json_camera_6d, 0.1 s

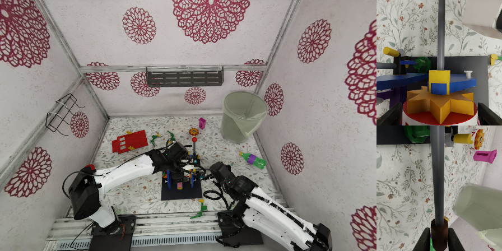R 165 229 772, 1 -8 100, -2 -100 -8, 22. L -11 234 769, 47 44 76, 6 85 -52, 86. Camera 884, 0 -65 -76
{"right": {"position": [0.165, 0.229, 0.772], "rotation": [-1.000, 0.020, 0.008, -0.020, -0.997, -0.076], "gripper": 0.022}, "left": {"position": [-0.011, 0.234, 0.769], "rotation": [0.879, -0.291, -0.379, 0.056, 0.851, -0.522], "gripper": 0.086}}

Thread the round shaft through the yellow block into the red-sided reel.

{"right": {"position": [0.162, 0.229, 0.772], "rotation": [-1.000, 0.022, -0.004, -0.022, -0.997, -0.068], "gripper": 0.030}, "left": {"position": [-0.011, 0.234, 0.769], "rotation": [0.879, -0.291, -0.379, 0.056, 0.851, -0.522], "gripper": 0.086}}
